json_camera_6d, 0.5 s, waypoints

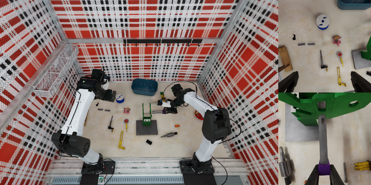R 188 140 889, -49 57 66, -1 -76 65, 16. L -202 31 771, 8 26 96, 98 13 -11, 91. Camera 895, 0 -64 -77
{"right": {"position": [0.188, 0.140, 0.889], "rotation": [-0.874, -0.309, -0.375, -0.009, -0.761, 0.649], "gripper": 0.016}, "left": {"position": [-0.202, 0.031, 0.771], "rotation": [0.156, -0.958, 0.241, 0.985, 0.132, -0.114], "gripper": 0.091}}

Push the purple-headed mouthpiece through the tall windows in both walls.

{"right": {"position": [0.184, 0.135, 0.883], "rotation": [-0.870, -0.316, -0.379, -0.004, -0.763, 0.647], "gripper": 0.000}, "left": {"position": [-0.202, 0.031, 0.771], "rotation": [0.156, -0.958, 0.242, 0.985, 0.132, -0.114], "gripper": 0.091}}
